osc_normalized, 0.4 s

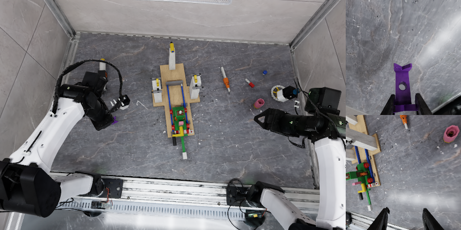R 253 -286 198, 37 36 -86, -7 -91 -41, 47. L 244 279 111, 4 -2 -100, -80 -60 -2, 26. Camera 23 20 829, 34 1 -94, 6 -100 1

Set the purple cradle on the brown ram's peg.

[0.000, 0.000, 0.000, 0.000, 0.000, 0.000, -0.02, 0.143, -0.275, 0.073, -0.253, -0.118, -0.073, 0.73]
